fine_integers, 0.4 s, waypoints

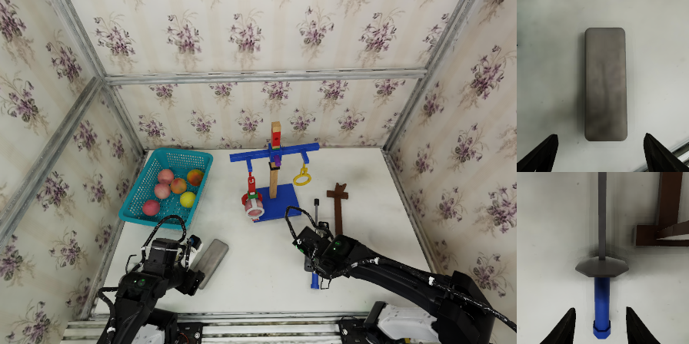R 187 -157 79, 31 -4 -95, -14 -99 0, 45. L 164 241 95, 42 -25 -87, -50 -87 0, 80. Camera -113 27 923, 63 0 -78, -2 -100 -1
18659,-15682,7948,30748,-2241,4963,4536,16352,24087,9464,28184,-7516,7335,7991

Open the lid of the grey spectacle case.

18631,-15659,7942,30721,-2262,4908,4612,16389,23398,8603,28024,-7556,7668,8038
